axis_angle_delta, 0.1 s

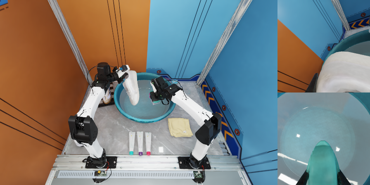R 388 -51 219, 52 21 -83, 32 -95 -3, 44. L 483 135 371, 62 -77 -18, -70 -44 -56, 16. Camera -124 57 882, 64 1 -77, 1 -100 0

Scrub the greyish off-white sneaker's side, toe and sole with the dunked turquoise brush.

right position: -0.6 -1.3 5.3; rotation: 0.60 -0.71 0.38 10.0; gripper: 3.4
left position: 0.8 -2.0 -1.6; rotation: -0.38 -0.17 0.91 2.1; gripper: 0.0
